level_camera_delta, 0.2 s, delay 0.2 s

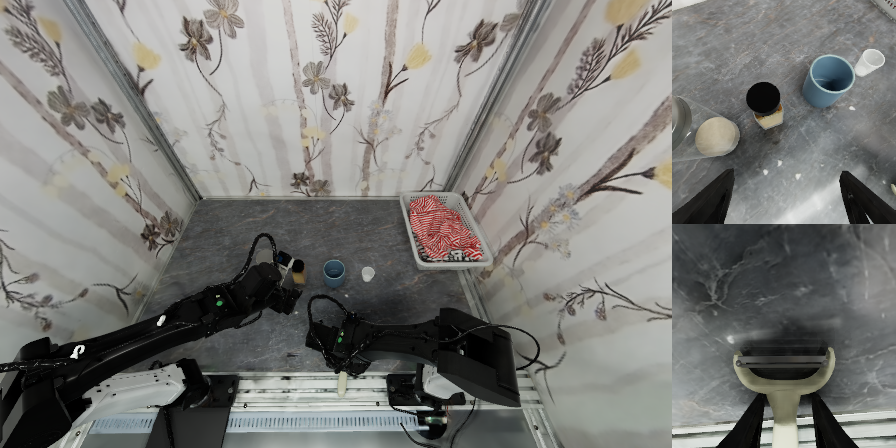R 34 791 127, 0 100 0, 99 0 -16, 37. L -142 663 301, 34 74 58, 88 -3 -48, 88. Camera 804, 1 77 63, 100 -1 0

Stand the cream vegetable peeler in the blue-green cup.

R500498499499500498463 L464488444500532504501
